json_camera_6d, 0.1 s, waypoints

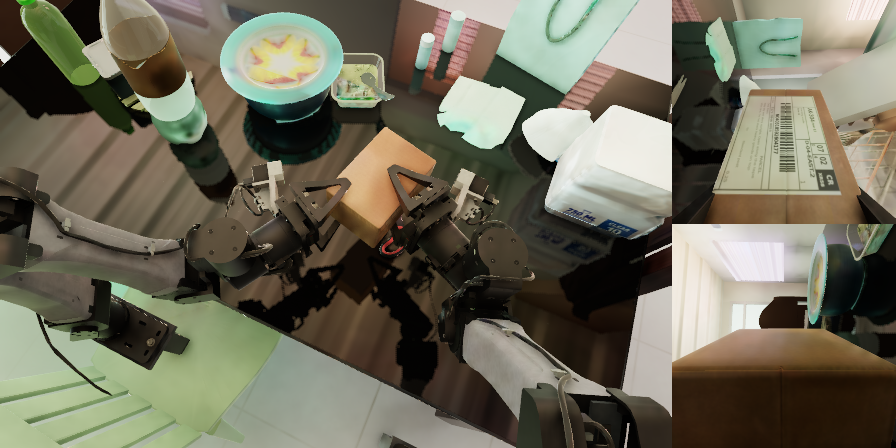R 85 -53 586, -59 -74 32, 1 39 92, 83. L 7 -37 578, 81 -55 22, 0 -37 -93, 80. Camera 712, 0 -40 -92
{"right": {"position": [0.085, -0.053, 0.586], "rotation": [0.804, -0.549, 0.227, 0.010, 0.394, 0.919], "gripper": 0.083}, "left": {"position": [0.007, -0.037, 0.578], "rotation": [-0.588, -0.753, 0.295, 0.005, -0.368, -0.930], "gripper": 0.080}}

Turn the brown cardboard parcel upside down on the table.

{"right": {"position": [0.085, -0.053, 0.586], "rotation": [0.805, -0.548, 0.226, 0.007, 0.391, 0.920], "gripper": 0.073}, "left": {"position": [0.007, -0.037, 0.579], "rotation": [-0.591, -0.746, 0.307, -0.003, -0.379, -0.926], "gripper": 0.092}}
